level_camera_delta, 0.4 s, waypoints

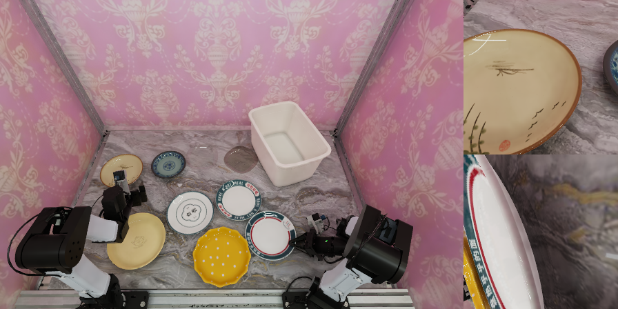R 218 862 291, -79 56 24, 52 83 -20, 7. L -390 816 493, -18 39 90, 98 4 18, 93. Camera 883, 0 78 62, 100 0 0

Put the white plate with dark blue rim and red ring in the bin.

R500485500502499502493
